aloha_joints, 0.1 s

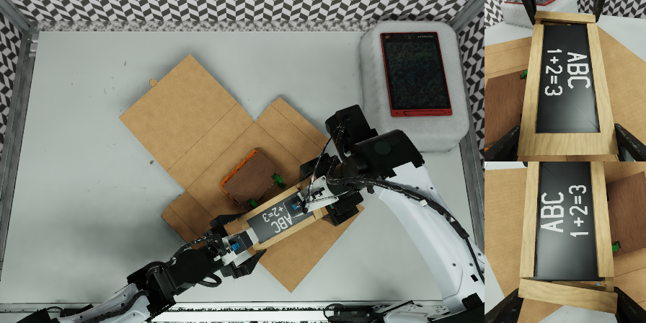R joints 20 98 81 -74 -19 -98, 262 -151 125, -13 29 -95, 88 47 2, 85. L joints -59 86 18 45 -1 6, 191 -18 80, 47 -79 -39, -87 -48 -7, 84. Camera 155 7 851, 25 -1 -97, -1 -100 1
[-1.031, 1.494, 0.322, 0.788, -0.009, 0.097, 0.92, 0.347, 1.705, 1.412, -1.297, -0.323, -1.719, 0.93]

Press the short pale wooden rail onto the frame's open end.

[-1.027, 1.493, 0.313, 0.762, -0.024, 0.081, 0.75, 0.339, 1.706, 1.414, -1.302, -0.317, -1.733, 0.55]
